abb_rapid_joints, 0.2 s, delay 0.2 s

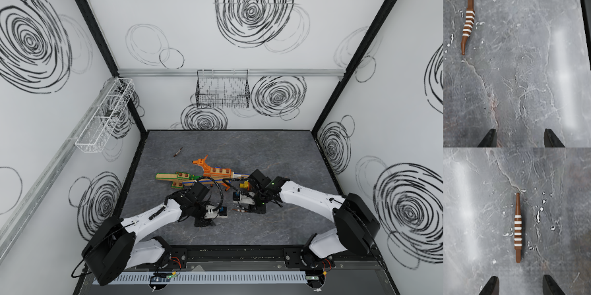R joints 43 87 53 -42 -12 -40, 197 -71 62, 4 32 -95, 100 -9 1, 38. L joints -39 70 33 -32 25 50, 141 95 54, -2 -54 -84, -100 8 -3, 40. Camera -126 65 886, 64 -1 -77, 0 -100 1
T_ROB_R: MoveAbsJ [42.7,86.7,53.0,-41.5,-11.9,-40.1], vmax, fine, tool0;
T_ROB_R: g_MoveTo 37.6;
T_ROB_L: MoveAbsJ [-39.3,70.3,33.4,-32.2,25.1,50.0], vmax, fine, tool0;
T_ROB_L: g_MoveTo 39.9;

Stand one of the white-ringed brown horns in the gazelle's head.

T_ROB_R: MoveAbsJ [42.7,89.7,49.0,-33.1,-14.6,-40.0], vmax, fine, tool0;
T_ROB_R: g_MoveTo 38.7;
T_ROB_L: g_MoveTo 40.5;
